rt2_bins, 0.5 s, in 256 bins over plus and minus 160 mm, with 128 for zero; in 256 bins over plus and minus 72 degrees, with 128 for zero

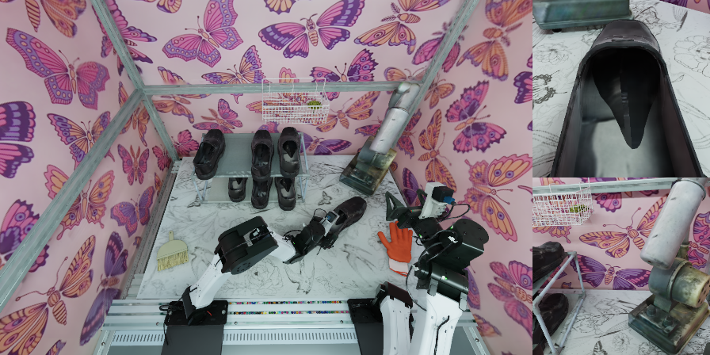R 233 -326 351, 99 10 -4, 9 -99 -3, 92. L 288 -186 60, 60 -72 -35, -77 -64 -1, 69. Camera -127 65 868, 64 0 -77, -1 -100 -1

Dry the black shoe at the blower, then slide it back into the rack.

0 128 128 128 128 128 128 0 144 119 211 143 134 137 178
